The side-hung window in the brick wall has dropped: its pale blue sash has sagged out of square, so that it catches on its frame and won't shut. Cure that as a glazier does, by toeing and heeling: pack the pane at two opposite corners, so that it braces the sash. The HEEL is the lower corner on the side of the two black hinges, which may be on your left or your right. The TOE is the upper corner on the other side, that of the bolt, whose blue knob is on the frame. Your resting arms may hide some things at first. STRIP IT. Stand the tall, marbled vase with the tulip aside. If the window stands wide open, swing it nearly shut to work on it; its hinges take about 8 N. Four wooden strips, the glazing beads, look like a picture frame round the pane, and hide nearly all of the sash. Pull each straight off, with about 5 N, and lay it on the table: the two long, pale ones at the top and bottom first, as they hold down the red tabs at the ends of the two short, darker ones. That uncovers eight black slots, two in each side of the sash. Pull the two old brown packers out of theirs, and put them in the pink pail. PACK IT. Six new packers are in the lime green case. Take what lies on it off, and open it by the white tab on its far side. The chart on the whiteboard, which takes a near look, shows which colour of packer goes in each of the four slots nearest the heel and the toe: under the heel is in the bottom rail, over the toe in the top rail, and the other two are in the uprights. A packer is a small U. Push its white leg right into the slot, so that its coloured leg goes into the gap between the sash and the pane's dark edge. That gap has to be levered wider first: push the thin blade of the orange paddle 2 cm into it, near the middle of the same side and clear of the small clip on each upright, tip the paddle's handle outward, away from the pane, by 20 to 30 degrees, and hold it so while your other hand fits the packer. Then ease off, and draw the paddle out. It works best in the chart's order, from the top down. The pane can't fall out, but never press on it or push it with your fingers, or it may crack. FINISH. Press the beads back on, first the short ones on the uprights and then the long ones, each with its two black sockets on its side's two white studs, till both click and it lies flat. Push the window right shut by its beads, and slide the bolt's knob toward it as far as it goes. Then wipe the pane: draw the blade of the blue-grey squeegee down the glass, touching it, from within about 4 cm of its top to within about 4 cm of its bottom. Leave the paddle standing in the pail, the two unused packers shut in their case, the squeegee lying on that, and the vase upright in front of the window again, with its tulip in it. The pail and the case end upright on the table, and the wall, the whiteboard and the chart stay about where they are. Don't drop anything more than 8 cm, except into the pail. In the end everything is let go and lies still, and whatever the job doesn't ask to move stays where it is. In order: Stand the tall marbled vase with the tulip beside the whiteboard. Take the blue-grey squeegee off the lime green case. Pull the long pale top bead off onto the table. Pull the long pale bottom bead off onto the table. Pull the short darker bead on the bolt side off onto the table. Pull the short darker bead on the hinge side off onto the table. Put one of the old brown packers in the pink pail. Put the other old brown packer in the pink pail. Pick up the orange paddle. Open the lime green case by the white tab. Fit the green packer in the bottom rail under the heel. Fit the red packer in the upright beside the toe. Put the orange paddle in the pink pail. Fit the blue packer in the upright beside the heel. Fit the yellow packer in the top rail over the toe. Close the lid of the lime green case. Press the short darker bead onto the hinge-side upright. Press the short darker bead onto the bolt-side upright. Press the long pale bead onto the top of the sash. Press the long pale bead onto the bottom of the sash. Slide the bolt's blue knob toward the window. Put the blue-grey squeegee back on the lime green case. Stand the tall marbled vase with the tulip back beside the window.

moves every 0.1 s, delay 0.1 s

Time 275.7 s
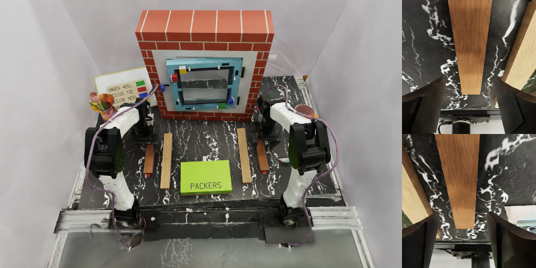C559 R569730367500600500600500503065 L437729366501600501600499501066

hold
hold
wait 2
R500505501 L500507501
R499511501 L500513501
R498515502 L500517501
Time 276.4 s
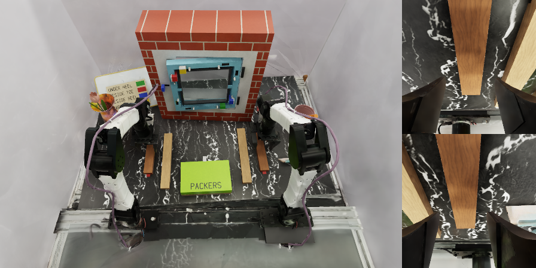C559 R568731367500600499600500503065 L437730367501600502600499501066

R498516503 L500520498
R498515505 L499520494
R499510505 L499516493
R498509505 L499515493
R498509504 L499515493
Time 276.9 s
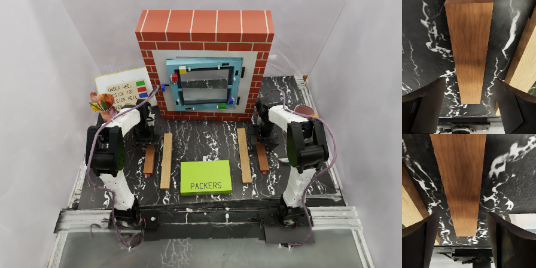C559 R568736367500600499600500503065 L437733369501600504600499501066

R498511504 L499517492497500500500
R498512503500499500500 L499518492497500501500
R499509503 L499515492497500500500
R499506503 L499512492497500500500
R500503503 L499509492497500500500
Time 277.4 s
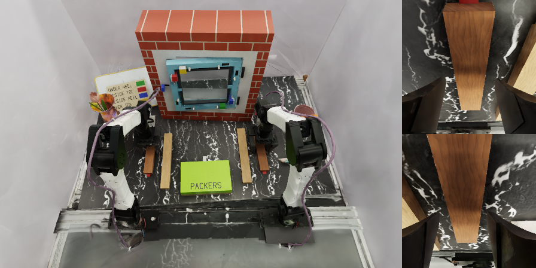C559 R567738367500600499600500503065 L437736369501600504600499501066

R500502503 L499508491497500501500
R500502502 L499508491496500501500
R500502502 L499507491496500500500
R500502502501499500460 L499505495498500500460
R500501502501499500460 L500502496499500500460
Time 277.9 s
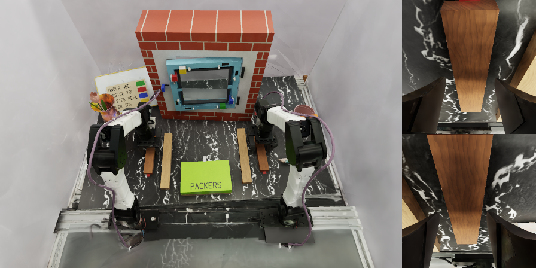C559 R567739367500600499600500503060 L437738368501600502600499501061

R500501501501499500460 L500500498500500500460
R500500500500499500462 L500499500500500500463
R500500500500500500462 L500499500500500500463
R500500500500500500462 L500499500500500500463
hold
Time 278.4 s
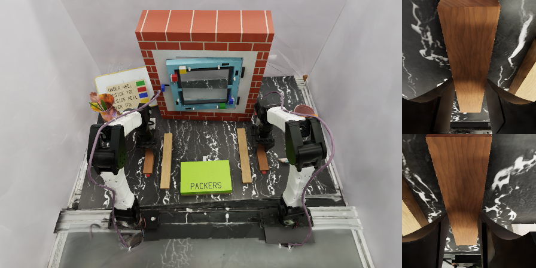C559 R567739367500600500600500503038 L437739367501600501600499501039

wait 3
R500486500 L500485500
R499471500 L501470500
R496460503506500500490 L505459502506500500490
R492451508511500500490 L509451507512500500490
R487447512520500501490 L514450510520499500490
R485447515525501501490 L519453512523499500490
R484450518528502501490 L522459513526499501490
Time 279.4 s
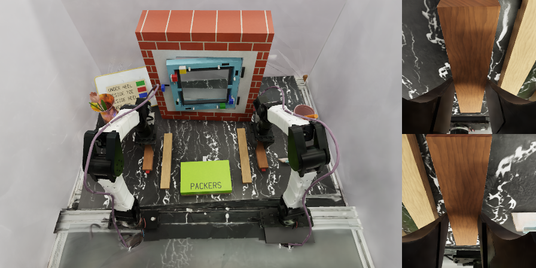C559 R564730369499600508600501506038 L439727368501599512600499501039

R485457517529504500490 L522465516527498501490
R485461519530504500490 L521466520529497501490
R485461522531505501490 L520464524531497500490
R485458526533505501490 L520462526533497500490
R485455528534506502490 L521460527534497499490
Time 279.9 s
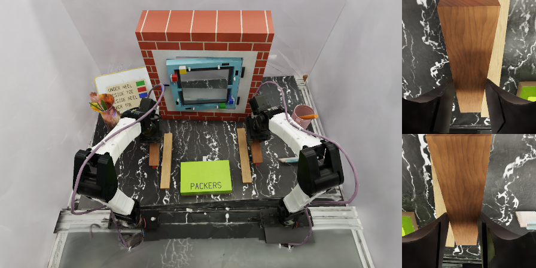C559 R557718371497593537600500509038 L448716370500592539600501499039

R485454529535506502490 L521459528534496499490
R486453529535506503490 L521457529534496499490
R486452529536506504490 L521456530535495498490
R486450530536507504490 L521454529536495498490
R485447530537507505490 L521452529536495498490
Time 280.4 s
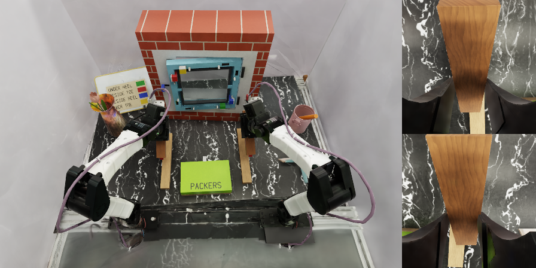C559 R550708376496577564600497509038 L456706375499575566600502499039

R485444530537507505490 L520449529537495497490
R486442529538507506490 L520446529537495497490
R487440528538506506490 L519445528538495496490
R487438527539506506490 L519443527538496497490
R487436527539506506490 L519441526539496497490
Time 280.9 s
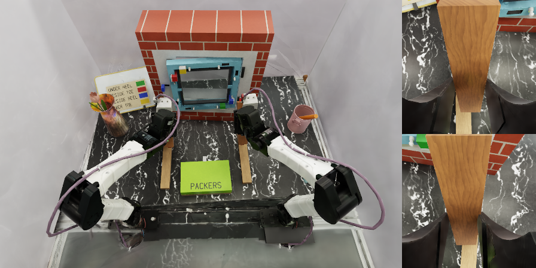C559 R542699383495552585600497508038 L464697380499549587600503500039

R487434526540506506490 L519439525539496497490
R488432524539506507490 L519437524539496496490
R491439525535506506490 L515443524534496496490
R494447525529505506490 L511451524529496497490
R498457526523505505490 L506459525522496497490
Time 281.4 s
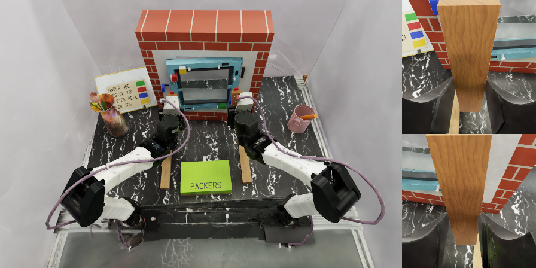C559 R535686390494519598600496507038 L472685388499516599600503501039

R501464525517504505490 L503466525517497497490
R502469525513504505490 L501471524513498497490
R504470524511504505490 L501471523511499496490
R504466523511503506490 L499469523510499496490
R502464517511502506490 L501470517509500496490
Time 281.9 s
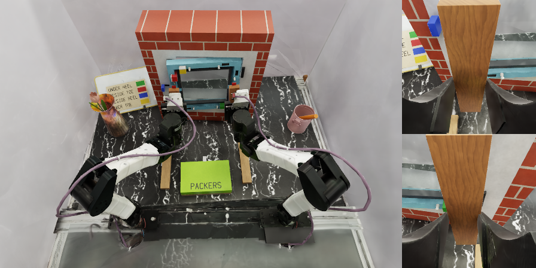C559 R534685397496510599600494505038 L473683394496507600600504504039

R501464515510501506490 L502472515509501496490
R501466515509501506490 L503475514508502496490
R501468517509501506490 L503476516508502496490
R502470518508501506490 L503476518508501497490
R501471517508501505490 L503475517508501497490
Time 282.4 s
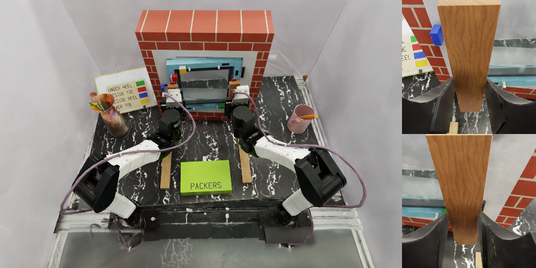C559 R534683401496508600600495504038 L473681398495506600600503505039

R501470513508501505490 L504475514508502497490
R501470510508501505490 L503475510508502497490
R502470508508501505490 L503474508508502496490
R502470508508501505490 L503475508508501496490
R502470508508501505490 L503475508508501496490
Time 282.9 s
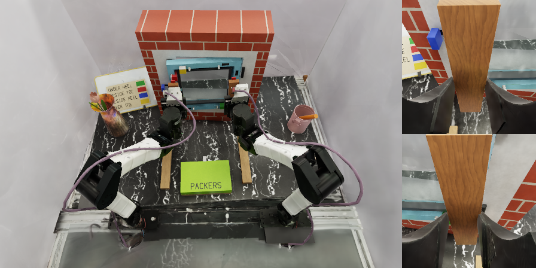C559 R534683403496508600600495505038 L473682400495506600600503505039

R502470508508502505490 L502475508508501496490
R502473507508502505490 L502477506507501497490
R502482504506501504490 L501484504505501498490
R502492501503501502490 L501493501
R502499500 L501498500
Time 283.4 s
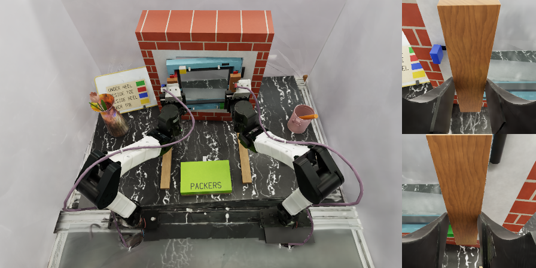C559 R534676405496500600600500504038 L474675402496499600600499504039

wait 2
R501502499 L500502500
R501502499 L500502500
R501502499 L499502500
R501502499 L499502500
R500502499 L500502500
R500502499 L500502500
R500502499
R500502499
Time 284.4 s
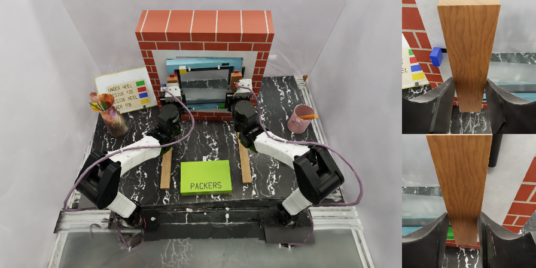C559 R534675405497500600600500503038 L474675402496498600600499504039

R500502499
R500503501 L500502501
R499503502 L501502503
R499504504 L501501505
R499504505 L501501506500501500490
R499504505 L500500504
R499503505 L500500502
R500502504
R500501504
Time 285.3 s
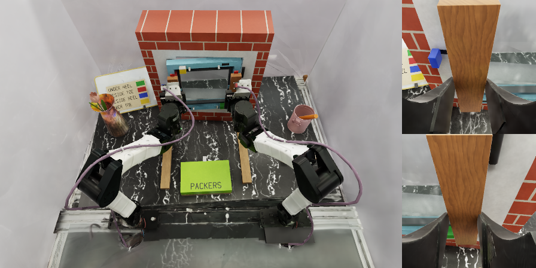C559 R534676405497501600600500503038 L474675403497499600600500503039

R500500504
R499499503
R498496501
R498495500
R498495500
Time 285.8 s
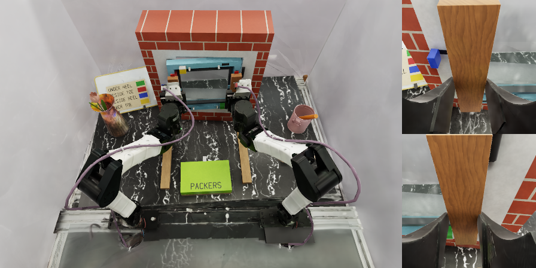C559 R535678406498501600600499502039 L474675403497499600600500503039

R498497500
R499497500
hold
hold
hold
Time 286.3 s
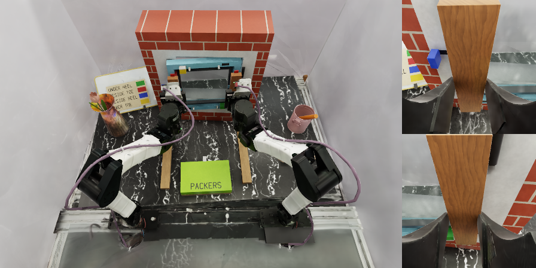C559 R535677406497501600600500503039 L474675403497499600600500503039

R500500501 L500500502
R500500503 L500500504
R499500504 L500500505
R500500506 L500500505
R500501505 L500499503
R501501503
R501501502
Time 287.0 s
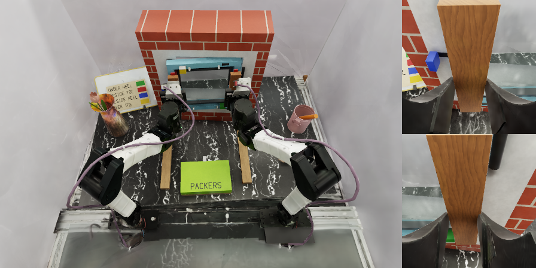C559 R534676407497500600600500503039 L474675405498499600600500502039

R501501502
R501501502
R501501501
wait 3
R501500503 L499499504
R500500506 L499499507
R500500505 L499499508
R500500505 L499498508
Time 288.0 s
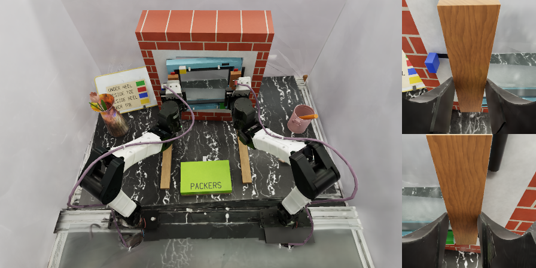C559 R534677409497500600600499503039 L474676406498499600600500502039

R500500505 L499499509
R500500507 L500499508
R500500508 L500498507
R500499508 L499498506
R500499507 L499498504
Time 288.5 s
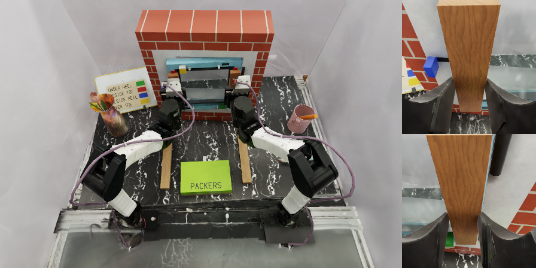C559 R534677410497500600600499503039 L474676408497499600600500503039

R500499507 L500498504
R500499507 L500499504
R500499507 L500499504
R500499507 L500499503
R500499507 L500499503
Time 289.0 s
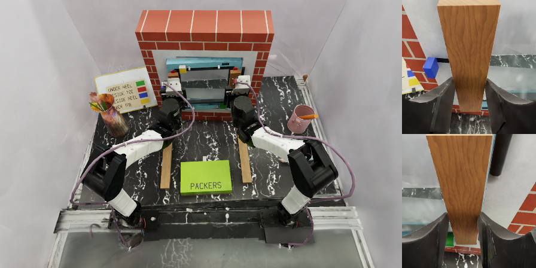C559 R534677410498501600600499502039 L474676409497499600600500503039

R500499507 L500498503
R500499507 L500498502
R500499507 L500498502
R500499507 L500499502
R500499507 L500499502
R500499507 L500498502
R499499507 L500498501
R500499507
R500499507
R500499507
R500499507
R500499507
R500499504
R500499501
R500500501500500500540 L500499501501501500540
R500499501500500500540 L500499501501501500540
R500500501500500500539 L500499500501501500540
R500502500500499500506 L502502497500500500507
R500505499 L504504495
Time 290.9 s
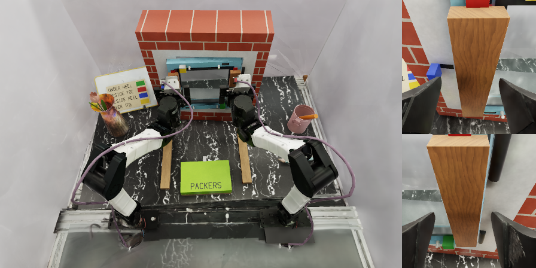C559 R534675411498500600600500502078 L473674410497497600600499503078

R500505499 L504505495
R500506499 L502504496
R500507498 L501505496
R500507489 L501505487
R501507479 L500505478
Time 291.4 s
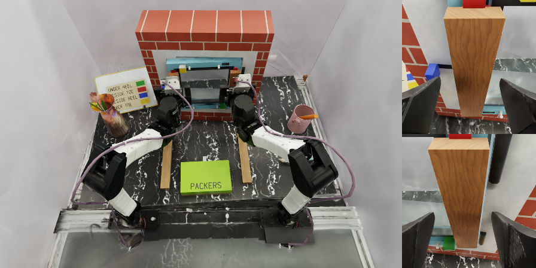C559 R534675411497499600600500503079 L473674410498497600600499502080

R501507471498500499500 L498504471
R501500465 L496495468500499500500
R502495465496501501500 L491495470496498499500
R506502467491502501500 L489502472491498499500
R509515470482503500500 L487517474482497500500
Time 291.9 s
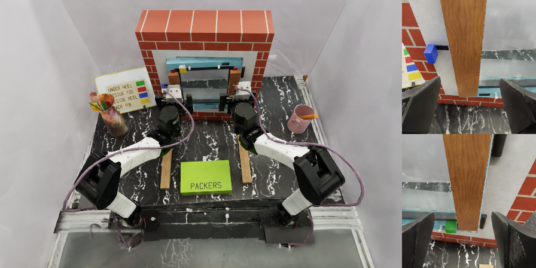C559 R533677403495502600600499505079 L475675400500499600600499500080

R511530471475503498500 L486531475475498500500
R510538471470502497500 L486540475469498501500
R509536472469502498500 L486540475468498501500
R509532471469501499487 L487535473468499500486
R509530469469501500487 L486535471468499499486
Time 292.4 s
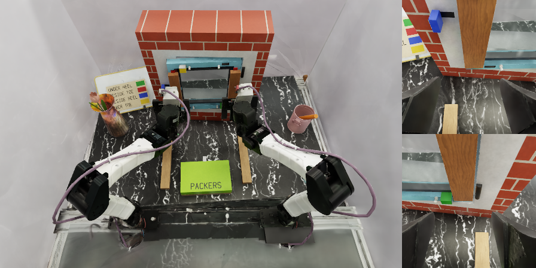C559 R536685395497527596600499504077 L472683392499524597600501501078

R510531467469501500490 L483535471467499499489
R512531467469501499500 L481534470467498499500
R513532467468502499500 L482534469467498499500
R513534466467502498500 L483536468467498499500
R512537466466501498500 L484539468466498499500
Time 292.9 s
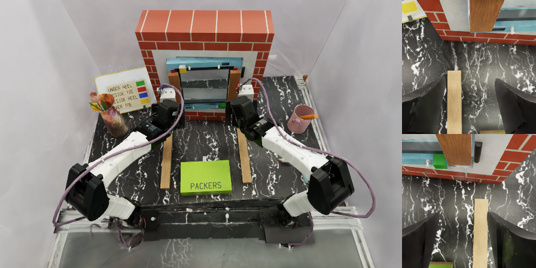C559 R538693387496556583600500504066 L469692384500554584600499500066

R512539465466501498500 L484540467465498500500
R512537464466501498500 L484537467466498500500
R512533464467501498500 L485534466466498499500
R511531463468501498500 L484532465466498499500
R512530462468501498500 L484531465466498499500
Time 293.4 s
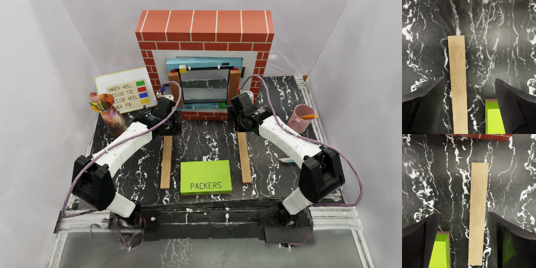C559 R541705379497582558600501504066 L465704376500580560600499500066

R512529462467501498500 L485530464467498500500
R512527463467501498500 L485529463467498500500
R511526463468501498500 L485528463467499500500
R511526462468501498500 L485526464467499500500
R510525463472500498500 L486525467471499500500
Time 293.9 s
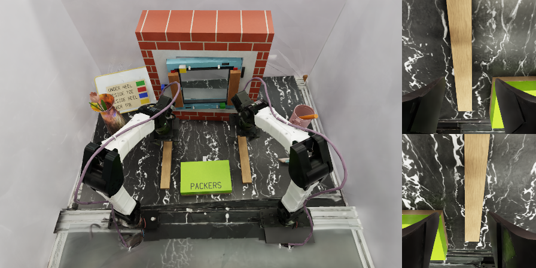C559 R544716370498596527600501503066 L461716368500596530600499502066

R510522468475500498500 L488523469475500500500
R508517472480500498500 L490517473480500500500
R507514478486499498500 L491515478485500500500
R506511482490499498500 L491514481488500501500
R506510484492499497500 L491514483489499501500
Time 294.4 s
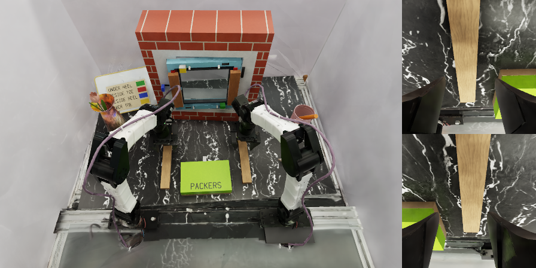C559 R545725365498600506600502501066 L459723363501599511600498502066

R507512485493499497500 L492514484491499501500
R507514485493499497500 L492514487492499501500
R507515485493499497500 L493514488493499501500
R507514486494499497500 L493513490493499501500
R507513486494499497500 L493512489493499501500
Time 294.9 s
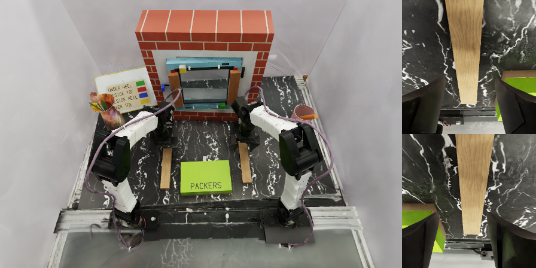C559 R545728364497600505600503501066 L459727362501600507600499502066

R508510486494499497500 L493509489494499501500
R507507486494499497500 L493506489494499501500
R507505486494499497500 L493504489494499501500
R508505486494500497500 L493503489494499501500
R508505485494500496500 L493503489494499501500
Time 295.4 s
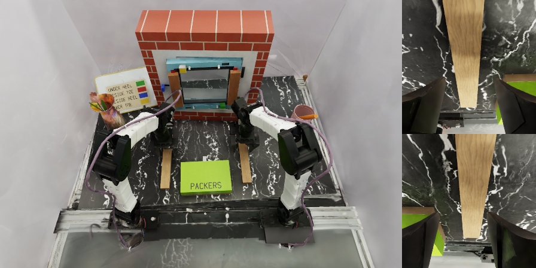C559 R545729364497600505600503502066 L459729362501600507600499502066

R507504486494500497500 L492503488493499501500
R506502489495500497500 L493503489494499501500
R504501492497500498500 L494502489494499501500
R503500494 L496501490495500501500
R502500497 L498500493497500501500
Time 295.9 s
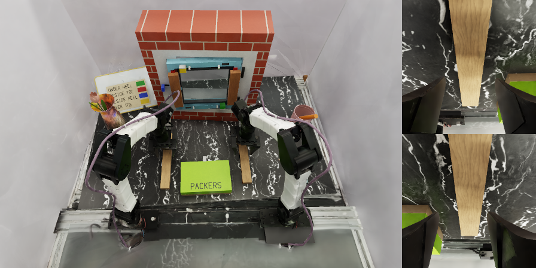C559 R546731362499600501600501502066 L457730360501600504600499503066

L499500496
hold
hold
R500499502
R500499502
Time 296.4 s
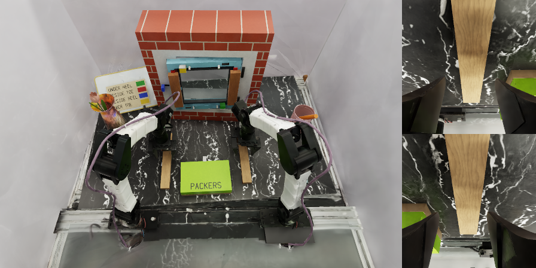C559 R546731361500600500600500502066 L457730359500600501600500503066

hold
R500499502
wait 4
R500505502 L501505502
R500511504 L501511502
R501515504 L502515502
R502518504 L503517503
R502519504 L503515505
R501515504 L504510506
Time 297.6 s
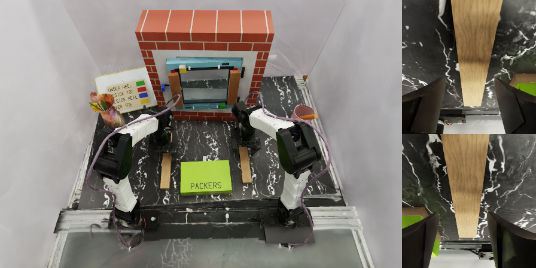C559 R547733361500600500600500502066 L457734357500600499600500503066

R501513504 L504509507502501499500
R501513504 L504509506
R502514503 L503511505
R502516503 L503512504
R501513502 L503508504
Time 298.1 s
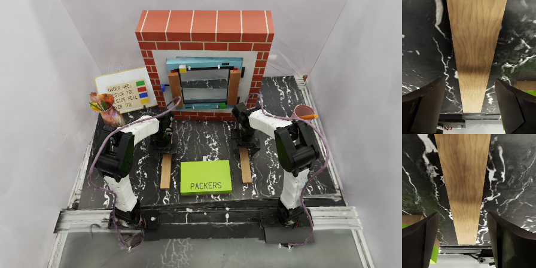C559 R547736362500600500600500502066 L457737358500600500600500503066

R501510502 L503505505
R501508501 L503503505
R501506501 L503502505
R501506501 L503502504
R501506501 L503502503
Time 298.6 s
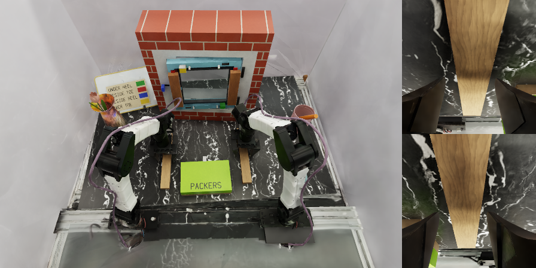C559 R547738362500600500600500502066 L457738358500600500600500503066

R501505500 L502502503
R500504500499500500460 L502501503501500500460
R500502500499500500460 L501501502501500500460
R500500500500500500460 L501500501501500500460
R499499501500500500462 L501500500501501500463
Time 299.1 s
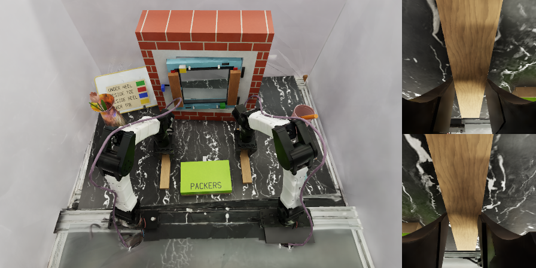C559 R548739362500600500600500502038 L457739359501600501600499503039

R499499501500500500462 L501500500501501500462
R500499501500500500462 L501500500501500500462
R499499501
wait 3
R500485500 L501486500
R500471500 L501471500
R504454504503503503490 L504456503503497497490
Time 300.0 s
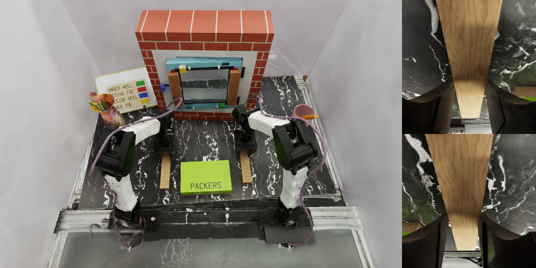C559 R547739362500600499600500502039 L458738359500600501600499502039

R509441505506506506490 L506442506506494494490
R516430506510510510490 L511434510510489490490
R519422507514512514490 L515433510512486486490
R519420508516513517490 L518436509512484484490
R518422507516513518490 L520438509512482483490
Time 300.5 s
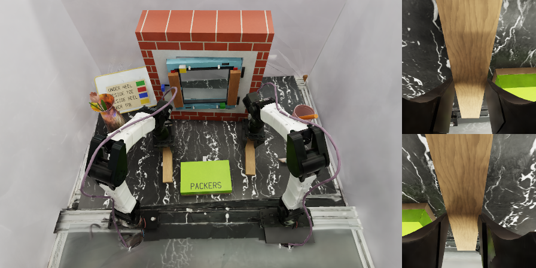C559 R553721367494599509599507491039 L461722363508599514599491507039

R513426507515513519490 L521440511512482482490
R509429507515512519490 L522442513513481481490
R502432507516512520490 L523446514514482481490
R497434507517513520490 L524449516516482480490
R492436507517514521490 L526452520518482479490
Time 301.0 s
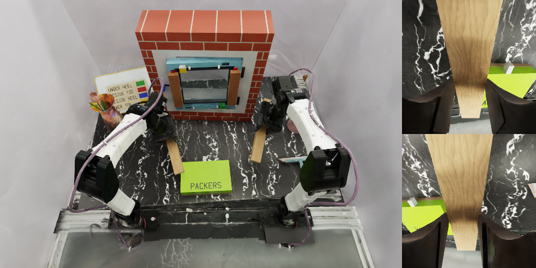C559 R562698371480594529594527477039 L468706366520593531593472523039

R489436509518514521490 L525455522518482479490
R485437511519515522490 L524462521518481479490
R483438514520515522490 L524467523518481479490
R479438517522515522490 L523470524519481479490
R477437518523516522490 L521469527520480479490
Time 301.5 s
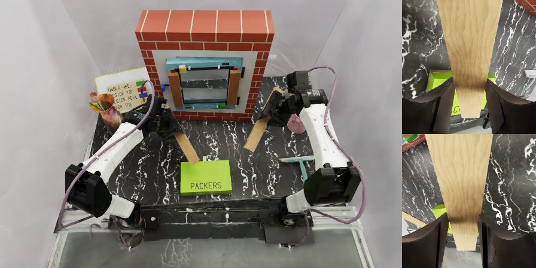C559 R560682374471583547581548466039 L477697369531581551580449532039

R474439519524516522490 L520468530522479479490
R471442518524516522490 L520468532523479479490
R468447517523515522490 L519469532523479479490
R468450518522516522490 L519470533524478478490
R467451520523518522490 L518471533524478478490
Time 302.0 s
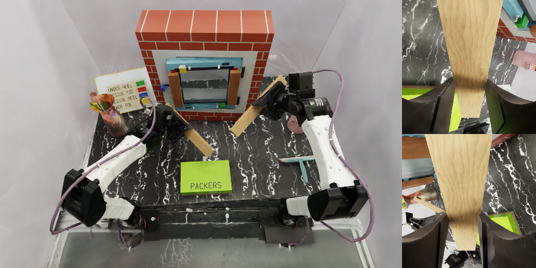C559 R552667379467565568563569465039 L485696374532565569563431535039

R466450520524519522490 L517472533525477477490
R463450520524519522490 L516474534526477476490
R463448520525520523490 L515479535525477476490
R462451520525521523490 L514486535524477477490
R462454519525521523490 L513487533524478477490
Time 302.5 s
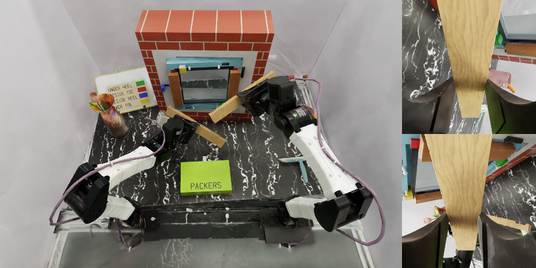C559 R536660384470546583544584469039 L493700379527544586543415530039

R473458516522518520490 L509480529521481479490
R473462517520518520490 L507480527521482479490
R471467517519518520490 L506481526521482479490
R471471514518516519490 L506486523520484480490
R465473511518515520490 L506494520518484481490
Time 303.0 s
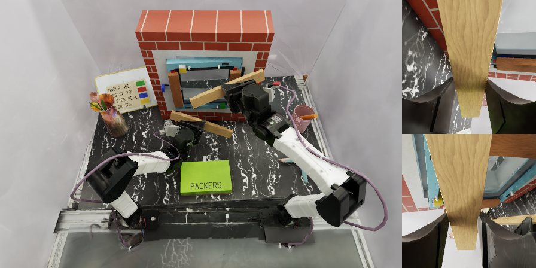C559 R521654388479527594527594479039 L499706385517526595526406521039

R467471511518516521490 L505492520519484480490
R471468510518515520490 L504487520519484480490
R475468511517513519490 L504484522518486481490
R481463513517512519490 L504477526518487481490
R490457517515509518490 L503470531516489482490
